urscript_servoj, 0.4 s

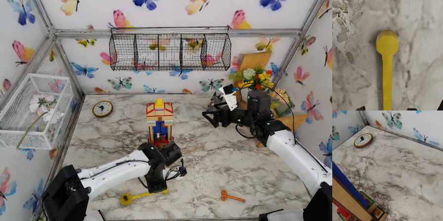R joints 9 80 65 -12 -35 0, 385 -118 277, 59 72 -37, 67 -69 -26, 85. L joints -53 87 62 -63 2 24, 157 96 92, 1 -3 -100, -97 -23 0, 34. Camera -120 62 867, 65 0 -76, -1 -100 0
servoj([0.1638, 1.3956, 1.1428, -0.2087, -0.6089, 0.0044]) # right
rq_move(25) # right
servoj([-0.9248, 1.5249, 1.0861, -1.1017, 0.0359, 0.4226]) # left
rq_move(164) # left

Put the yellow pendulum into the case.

servoj([0.1643, 1.3956, 1.1428, -0.2076, -0.6089, 0.0044]) # right
servoj([-0.9320, 1.5615, 0.9608, -0.9371, 0.0435, 0.4137]) # left
rq_move(166) # left
